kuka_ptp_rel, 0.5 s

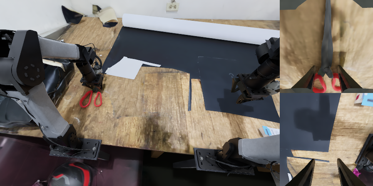R joints -16 86 67 -72 0 73, 240 -378 124, -1 0 -100, -100 -2 1, 55. L joints 1 109 67 -50 0 4, 325 312 13, -2 -1 -100, -6 -100 1, 55. Camera -54 4 553, 55 7 -83, 8 -100 -3

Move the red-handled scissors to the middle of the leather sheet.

R: GRIP(56.3)
L: PTP_REL {A1 0.11, A2 -0.09, A3 0.03, A4 0.05, A5 -0.45, A6 -0.07}
L: GRIP(0.0)
